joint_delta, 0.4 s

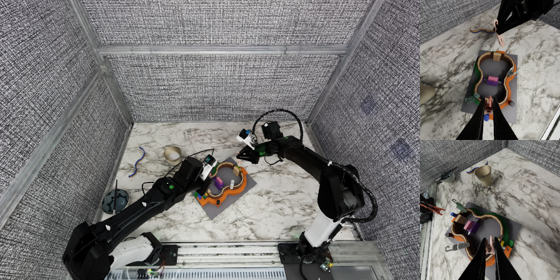R joints 17 101 77 -33 -43 -29, 369 -67 167, 17 77 -61, 89 -39 -24, 12. L joints -41 66 46 -23 1 1, 254 80 173, 54 -50 -68, -68 -73 -1, 12. Camera -127 75 880, 64 -1 -77, -1 -100 0

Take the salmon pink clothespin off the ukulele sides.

R494486524297634575488 L573598603253486507488
